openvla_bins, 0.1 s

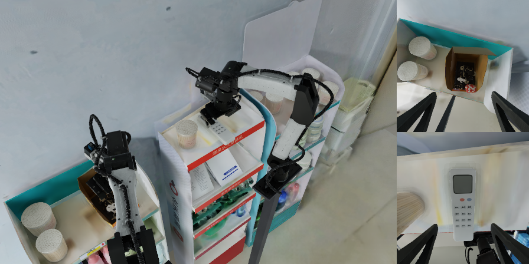R 74 -47 1276, -10 53 84, 81 -45 38, 91. L -283 145 1068, -46 27 84, 61 -59 52, 93. Camera 1097, 0 -68 -73

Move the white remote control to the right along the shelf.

128 128 128 128 128 129 250 138 119 131 128 137 138 255
